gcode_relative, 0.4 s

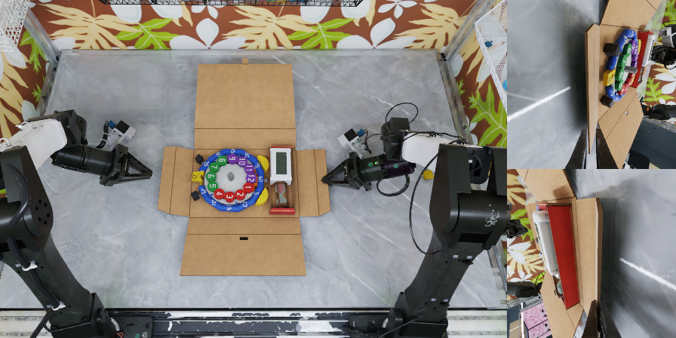R 341 -189 24, 0 84 -55, 0 -55 -84, 2. L 343 245 60, 0 -80 -60, 0 -60 80, 5. Camera -4 -2 854, 41 -1 -91, -1 -100 0

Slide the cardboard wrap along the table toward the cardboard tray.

T1 G91 G1 X0.1 Y-6.0 Z0.0 A-0.1 B0.0 C0.3 S0.0
T2 G91 G1 X0.3 Y-0.3 Z-0.1 A-0.1 B-0.2 C-0.1 S3.8
